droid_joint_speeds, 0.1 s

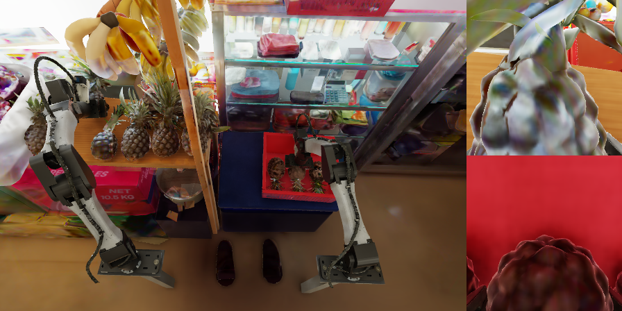R joints 10 164 118 -38 1 11, 506 -284 445, 11 0 -99, -2 -100 0, 93. L joints 26 116 104 -32 16 15, 521 574 837, 75 6 -66, 8 -100 -1, 88. Camera -154 16 1555, 55 2 -84, 3 -100 0

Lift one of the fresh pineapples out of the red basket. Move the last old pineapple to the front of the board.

[0.00, -0.01, -0.02, 0.00, 0.00, 0.00, 0.00, 0.00, -0.04, -0.08, 0.07, 0.00, 0.00, 0.06]
